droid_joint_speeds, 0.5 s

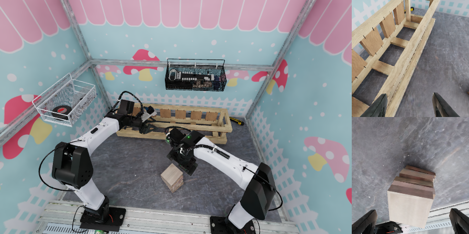R joints 50 94 84 -71 -2 82, 208 -47 158, 7 15 -99, -53 -83 -17, 94. L joints -10 97 81 -30 46 39, 410 109 221, 34 -78 -52, -92 -39 -2, 57. Camera -105 -41 824, 70 4 -72, 7 -100 1

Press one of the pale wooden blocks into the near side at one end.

[-0.07, 0.14, 0.08, 0.01, -0.40, 0.09, 0.00, -0.02, 0.74, 1.11, -0.91, 0.20, 0.62, 0.39]
